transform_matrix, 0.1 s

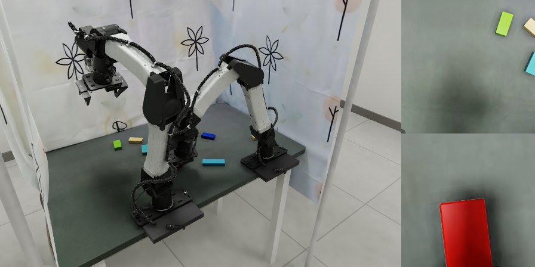R 143 75 28, 43 -9 -90, -19 -98 0, 28. L 272 273 303, 44 -1 -90, -1 -100 1, 94. Camera -703 601 762, 69 -51 -52, -60 -80 0
right matrix: 0.883 -0.194 0.428 0.143 -0.173 -0.981 -0.086 0.075 0.437 0.002 -0.900 0.028; gripper: 0.028
left matrix: 0.896 -0.011 0.445 0.272 -0.007 -1.000 -0.010 0.273 0.445 0.006 -0.896 0.303; gripper: 0.094

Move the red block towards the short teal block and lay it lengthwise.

right matrix: 0.887 -0.193 0.420 0.142 -0.162 -0.981 -0.109 0.072 0.433 0.029 -0.901 0.022; gripper: 0.046
